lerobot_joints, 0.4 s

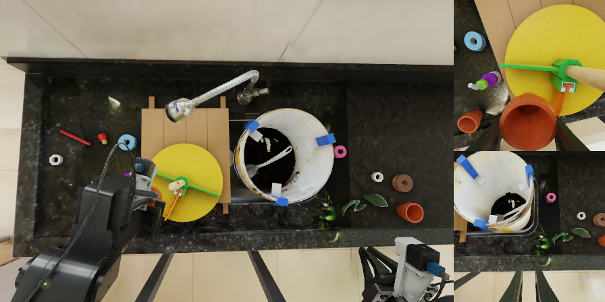R joints -25 68 62 -51 -14 -21, 287 -322 260, 57 -1 -82, -1 -100 1, 16. L joints -13 106 89 -60 1 2, 389 138 188, 22 -6 -97, -26 -96 0, 59. Camera 459 -10 692, 8 -7 -99, -1 -100 6
{"right_j1.pos": -25.4, "right_j2.pos": 68.1, "right_j3.pos": 61.9, "right_j4.pos": -51.5, "right_j5.pos": -13.6, "right_j6.pos": -21.2, "right_grip.pos": 18, "left_j1.pos": -12.9, "left_j2.pos": 105.8, "left_j3.pos": 88.9, "left_j4.pos": -59.6, "left_j5.pos": 0.8, "left_j6.pos": 2.2, "left_grip.pos": 64}

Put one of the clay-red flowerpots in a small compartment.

{"right_j1.pos": -25.4, "right_j2.pos": 68.1, "right_j3.pos": 61.9, "right_j4.pos": -51.5, "right_j5.pos": -13.6, "right_j6.pos": -21.2, "right_grip.pos": 18, "left_j1.pos": -13.9, "left_j2.pos": 106.3, "left_j3.pos": 87.9, "left_j4.pos": -56.9, "left_j5.pos": 0.5, "left_j6.pos": 1.6, "left_grip.pos": 20}
